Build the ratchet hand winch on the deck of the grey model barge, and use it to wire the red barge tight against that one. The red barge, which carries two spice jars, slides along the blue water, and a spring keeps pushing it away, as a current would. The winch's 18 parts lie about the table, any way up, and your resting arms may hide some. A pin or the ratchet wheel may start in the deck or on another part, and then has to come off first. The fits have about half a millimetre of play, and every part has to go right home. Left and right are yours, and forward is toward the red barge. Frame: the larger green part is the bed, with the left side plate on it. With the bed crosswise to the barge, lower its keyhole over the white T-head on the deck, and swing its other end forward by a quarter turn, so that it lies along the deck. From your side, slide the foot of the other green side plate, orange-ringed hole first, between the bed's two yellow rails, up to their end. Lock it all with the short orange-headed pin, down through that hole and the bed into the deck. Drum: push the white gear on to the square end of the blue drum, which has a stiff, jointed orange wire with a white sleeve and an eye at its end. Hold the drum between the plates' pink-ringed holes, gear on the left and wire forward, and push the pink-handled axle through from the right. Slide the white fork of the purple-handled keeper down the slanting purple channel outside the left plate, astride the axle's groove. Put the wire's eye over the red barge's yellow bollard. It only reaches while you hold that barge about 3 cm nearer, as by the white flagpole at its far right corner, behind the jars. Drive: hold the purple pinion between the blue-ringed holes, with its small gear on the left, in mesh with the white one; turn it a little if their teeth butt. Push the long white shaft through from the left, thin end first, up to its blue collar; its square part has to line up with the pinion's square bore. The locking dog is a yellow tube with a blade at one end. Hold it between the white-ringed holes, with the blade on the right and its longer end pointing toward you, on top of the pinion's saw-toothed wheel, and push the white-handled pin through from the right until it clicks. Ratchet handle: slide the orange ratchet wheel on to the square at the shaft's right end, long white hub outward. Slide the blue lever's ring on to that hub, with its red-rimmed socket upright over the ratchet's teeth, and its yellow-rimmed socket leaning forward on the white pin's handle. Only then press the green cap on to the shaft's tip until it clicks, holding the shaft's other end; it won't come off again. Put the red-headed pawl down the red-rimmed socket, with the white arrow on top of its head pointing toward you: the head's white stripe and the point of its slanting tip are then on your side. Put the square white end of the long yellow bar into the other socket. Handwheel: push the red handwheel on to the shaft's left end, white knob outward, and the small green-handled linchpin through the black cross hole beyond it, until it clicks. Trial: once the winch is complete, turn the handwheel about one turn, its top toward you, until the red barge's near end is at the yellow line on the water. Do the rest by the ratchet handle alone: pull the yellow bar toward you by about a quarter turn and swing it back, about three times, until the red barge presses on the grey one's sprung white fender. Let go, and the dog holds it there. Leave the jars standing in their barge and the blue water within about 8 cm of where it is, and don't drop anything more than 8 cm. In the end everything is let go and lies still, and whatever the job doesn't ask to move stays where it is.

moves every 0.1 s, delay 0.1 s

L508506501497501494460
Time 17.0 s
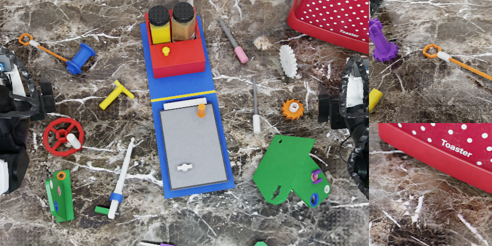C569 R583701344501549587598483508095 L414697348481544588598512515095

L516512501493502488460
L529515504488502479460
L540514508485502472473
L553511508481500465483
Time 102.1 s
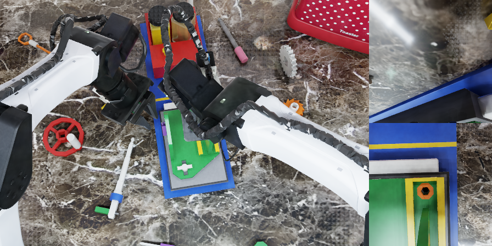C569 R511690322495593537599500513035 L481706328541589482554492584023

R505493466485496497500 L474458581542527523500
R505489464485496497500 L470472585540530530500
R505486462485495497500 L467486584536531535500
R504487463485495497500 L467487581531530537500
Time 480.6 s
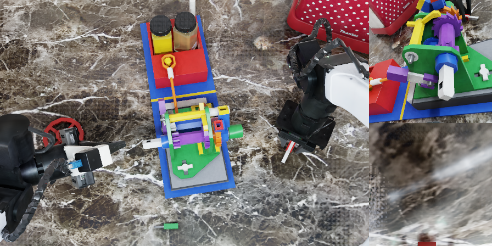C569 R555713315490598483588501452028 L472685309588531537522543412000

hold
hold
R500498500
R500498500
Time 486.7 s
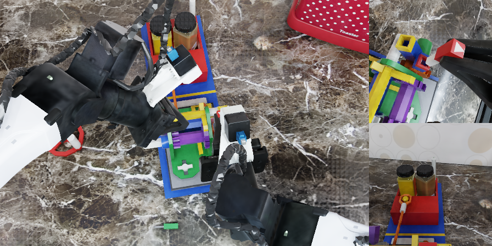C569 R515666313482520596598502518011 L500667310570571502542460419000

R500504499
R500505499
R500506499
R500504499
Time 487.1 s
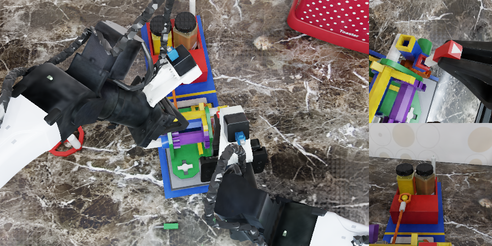C569 R515667313482521596598501518011 L500666310570571502542460419000

R500502499
hold
hold
hold
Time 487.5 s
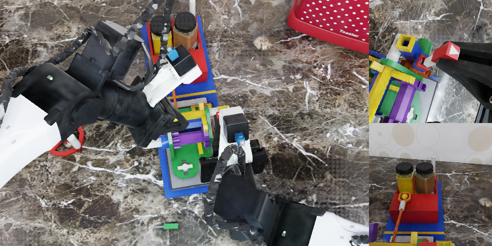C569 R515667313482521596598501518011 L500666310570571502542460419000

R500501499501500500490
R500502499
hold
R500501500
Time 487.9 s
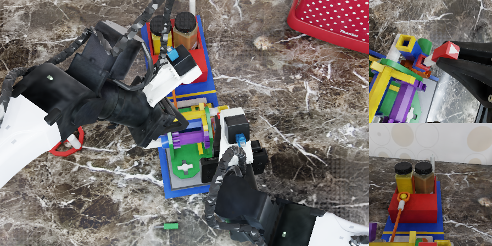C569 R515668313482520596598501518011 L500666310570571502542460419000

R499501500
R499502500
R499504500
R500506500
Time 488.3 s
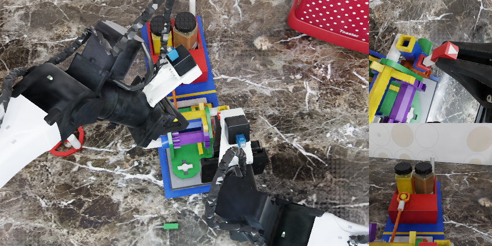C569 R515668313482520596598501518011 L500666310570571502542460419000

R500507499
R499505499
R499502500
hold
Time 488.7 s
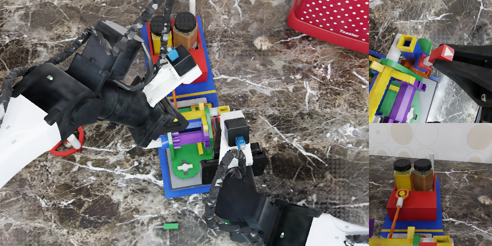C569 R516670313483520596598501518011 L500666310570571502542460419000

hold
hold
hold
R498502499501499500509
R498502499501499501500
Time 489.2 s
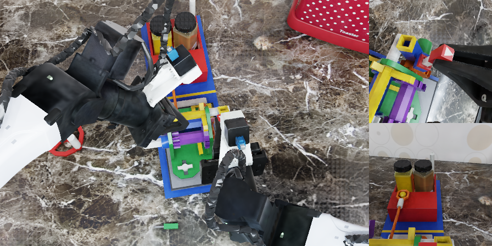C569 R516670313482519596598501518011 L500666310570571502542460419000

R498505500502499502500
R498505500502499502500
R498506500
R498505500
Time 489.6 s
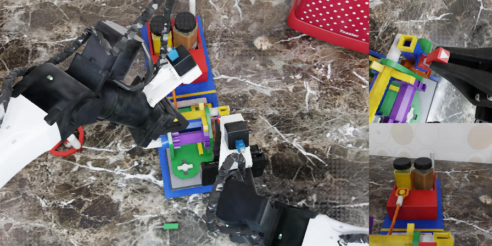C569 R516672313482518597598501518012 L500666310570571502542460419000

R499505500
R499507500500499500500
R499507500
R499507499
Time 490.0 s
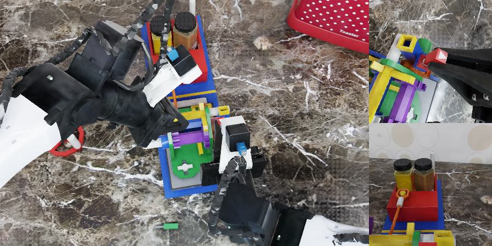C569 R516673313482516597598503518012 L500666310570571502542460419000

R499507499498498498500
R499507499498498498500
R499507499498498498500
R499507499498498497500
R499507499498498497500
R499507499498498498500
R500507499499499498500
R500506499499499497500
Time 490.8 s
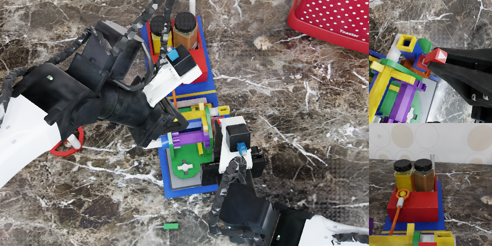C569 R516673313482516597598503518012 L500666310570571502542460419000

R500506499499499497500
R499506499498499497500
R500506499498499497500
R500506499498499497500
R499505499499499497500
R499505499
R499505499
R499505499
R500505499
R500505499
R500504499
R500504499
R500504499
R500504499
R499501500500500500528 L493502507501498502532
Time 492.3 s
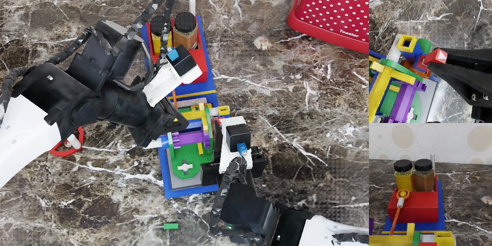C569 R516673313482516597598503518012 L500666311571571502542460419000

R499498500500500501528 L485505513501496504532
R500489501502502505516 L472508523502493508521
R499474503506503511500 L461511531502491512500
R499470502507504513500 L447515537501488516500
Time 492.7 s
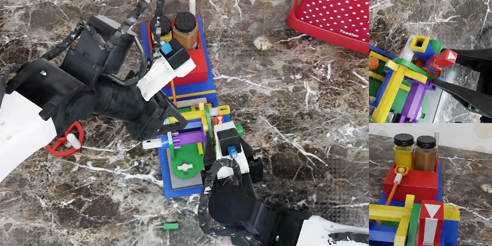C569 R516681311480525595597492522039 L497666315569572506547462420031

R500468501507505514500 L437519539499487519500
R502468498507506514500 L427522538498486521500
R503467494507506514500 L422523536496486522500
R504464491508507515500 L419525532495486522500
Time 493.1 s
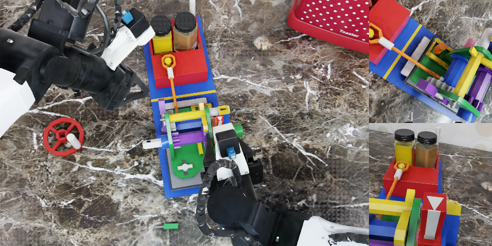C569 R516682310480526594597491523039 L478668330556581519564472429031

R506464490508507516500 L418525529493487521500
R507464491508508516500 L416528524492488520500
R506465492508508516500 L416529521490489520500
R505465497508508516500 L416531515489490519500
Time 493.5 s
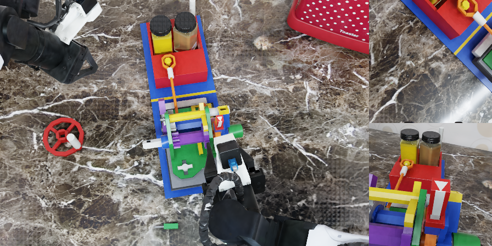C569 R516681306478525594596491525039 L453674343537590525580483443031

R504466501507507516500 L416531512487490518500
R504467503507507516500 L416533507486491517500
R503467503507507516500 L416533505485491516500
R503467504507507516500 L419535500484492515500
